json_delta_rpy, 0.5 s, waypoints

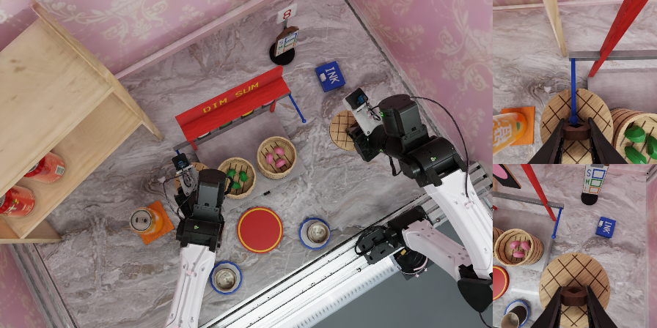R 275 -302 219, 56 7 -83, 13 -99 0, 30. L 374 78 128, 63 -4 -78, -6 -100 0, 30. Camera 186 39 1144, 15 -9 -98, -51 -86 0

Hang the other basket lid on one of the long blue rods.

{"right": {"position": {"x": 0.2, "y": 0.7, "z": 0.1}, "rotation": {"roll": -0.1, "pitch": -0.1, "yaw": 0.1}, "grip": 0.18}, "left": {"position": {"x": -0.9, "y": 3.2, "z": -4.7}, "rotation": {"roll": -0.7, "pitch": 0.1, "yaw": -0.1}, "grip": 0.17}}
